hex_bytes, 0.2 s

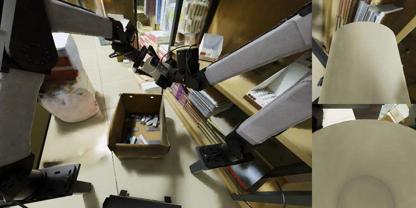R 44 287 468, -51 39 77, 42 -66 62, 91. L 10 257 458, 87 48 -8, 42 -67 61, 85. Camera 277, 6 75 66, 100 -8 0

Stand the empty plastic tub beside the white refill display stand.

7FE7FB85780980D7FA008800800800800800800845
